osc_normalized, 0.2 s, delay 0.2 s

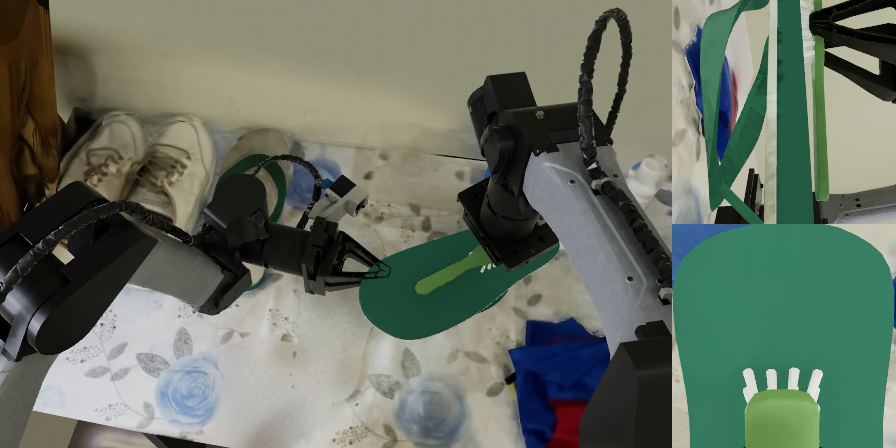R 388 -200 137, 14 -6 -99, -79 -61 -8, 25. L 347 -69 106, -10 -99 -2, -8 -1 100, 10. Camera -8 -74 799, 51 9 -85, 16 -99 0

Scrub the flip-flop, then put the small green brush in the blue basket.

[0.090, -0.109, 0.011, -0.004, 0.000, -0.001, 1.00, 0.000, 0.000, 0.000, 0.000, 0.000, 0.000, 1.00]
